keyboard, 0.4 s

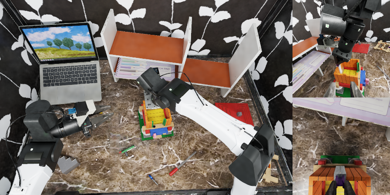R 42 639 356, -7 87 49, 99 0 15, 13. L -117 517 240, 90 12 43, 41 16 -90, 23. Camera 818, 0 87 49, 100 -1 0

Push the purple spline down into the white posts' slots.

R> f6 s1 x13
